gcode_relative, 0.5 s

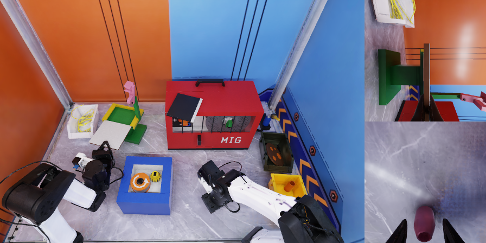R 172 -186 31, 11 7 -99, 50 -87 0, 48. L 378 252 141, 99 14 -4, 4 -2 100, 6. Camera -127 -58 873, 65 -1 -76, -1 -100 0

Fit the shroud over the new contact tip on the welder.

T1 G91 G1 X-0.3 Y0.2 Z-1.9 A0.0 B0.0 C0.0 S48.0
T2 G91 G1 X-0.9 Y0.6 Z-0.4 A0.0 B0.0 C0.0 S0.0
